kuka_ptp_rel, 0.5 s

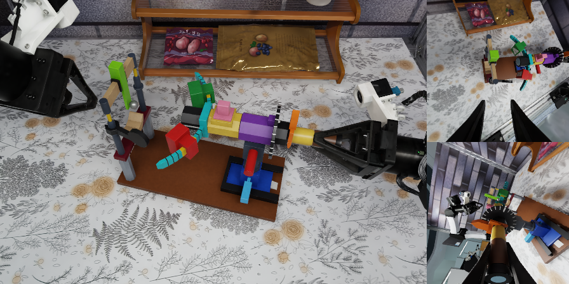R joints -7 81 23 43 -82 57, 272 -170 176, 26 96 -4, 30 -12 -95, 24. L joints -17 74 84 -68 15 -1, 277 174 268, 40 -39 -83, -40 -89 23, 44. Camera -30 4 590, 59 -2 -81, -2 -100 1

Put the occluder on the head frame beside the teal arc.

R: PTP_REL {A1 0.02, A2 -0.05, A3 -0.03, A4 -0.17, A5 0.11, A6 -15.18}
R: GRIP(0.0)
L: GRIP(43.4)
